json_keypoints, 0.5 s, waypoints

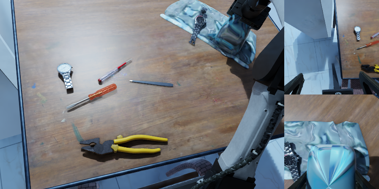R 488 -539 114, 33 -39 -86, -75 -66 1, 73. L 273 268 310, 47 -1 -88, -1 -100 0, 93. Camera 65 21 568, 40 -25 -88, -26 -95 15
{"right": {"points": [447.4, -492.3, 216.6, 522.5, -508.9, 113.5, 452.5, -569.7, 114.0]}, "left": {"points": [216.8, 268.5, 415.6, 272.7, 211.3, 309.7, 274.1, 324.3, 309.8]}}

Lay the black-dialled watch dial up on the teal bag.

{"right": {"points": [422.9, -488.8, 220.3, 497.2, -499.2, 116.5, 435.3, -563.8, 117.2]}, "left": {"points": [216.8, 268.5, 415.6, 272.6, 211.2, 309.8, 274.1, 324.4, 309.8]}}
